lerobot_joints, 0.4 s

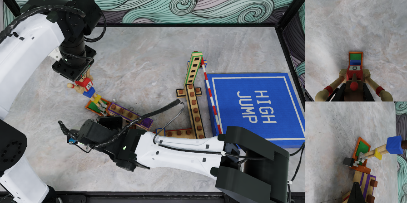R joints 72 119 78 -10 26 -35, 240 161 83, 62 40 -67, 75 -5 66, 0. L joints -19 108 107 -87 -15 -83, 350 225 201, 12 22 -97, 89 -46 0, 26. Camera -3 7 717, 45 0 -89, 0 -100 0
{"right_j1.pos": 71.7, "right_j2.pos": 118.8, "right_j3.pos": 78.5, "right_j4.pos": -9.7, "right_j5.pos": 26.3, "right_j6.pos": -34.6, "right_grip.pos": 0, "left_j1.pos": -19.0, "left_j2.pos": 108.0, "left_j3.pos": 106.5, "left_j4.pos": -87.2, "left_j5.pos": -14.6, "left_j6.pos": -82.7, "left_grip.pos": 28}

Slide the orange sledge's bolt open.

{"right_j1.pos": 74.7, "right_j2.pos": 126.1, "right_j3.pos": 81.7, "right_j4.pos": -1.6, "right_j5.pos": 28.9, "right_j6.pos": -40.9, "right_grip.pos": 0, "left_j1.pos": -19.0, "left_j2.pos": 108.3, "left_j3.pos": 107.1, "left_j4.pos": -87.5, "left_j5.pos": -15.0, "left_j6.pos": -82.8, "left_grip.pos": 14}
